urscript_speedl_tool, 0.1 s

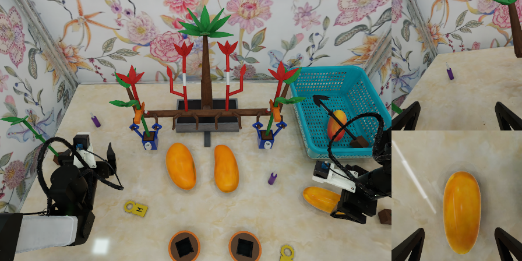R 336 641 238, -23 97 12, 47 0 88, 83. L -329 585 382, -15 16 97, 97 21 12, 93. Camera 710, -4 80 59, 100 5 0

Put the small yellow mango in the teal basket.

speedl(in_tool([-0.007, -0.046, 0.098, 0.16, -0.04, 0.02]), a=5) # right
rq_move(24) # right
speedl(in_tool([0.000, 0.000, 0.000, 0.00, 0.00, 0.00]), a=5) # left
rq_move(0) # left
